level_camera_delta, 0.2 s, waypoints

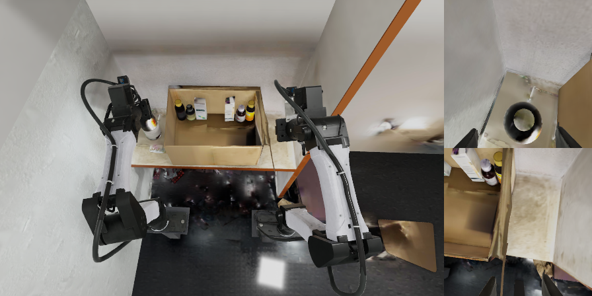R 190 626 394, -7 83 55, 99 0 12, 36. L -310 676 517, -20 63 75, 97 1 25, 63. Camera 1269, -1 89 46, 100 1 0

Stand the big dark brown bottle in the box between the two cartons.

R500500500500500500499 L506521499496504498499
